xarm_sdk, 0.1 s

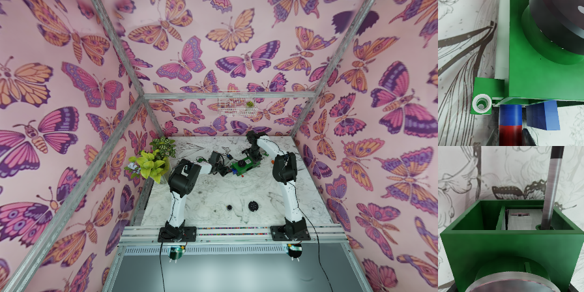R 450 -164 58, 1 -1 -100, -87 -49 0, 72. L 386 0 27, 21 -72 -66, -84 -48 25, 20. Camera -114 77 889, 65 0 -76, -1 -100 0
right.set_servo_cartesian([450.3, -163.7, 58.0, 179.9, -0.9, -60.6])
right.set_gripper_position(664)
left.set_servo_cartesian([385.6, -0.3, 27.3, 159.3, -45.2, -45.5])
left.set_gripper_position(186)

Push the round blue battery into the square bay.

right.set_servo_cartesian([448.6, -160.9, 57.8, 179.7, 0.2, -60.1])
right.set_gripper_position(292)
left.set_servo_cartesian([388.3, -6.9, 24.3, 158.0, -44.8, -44.4])
left.set_gripper_position(158)
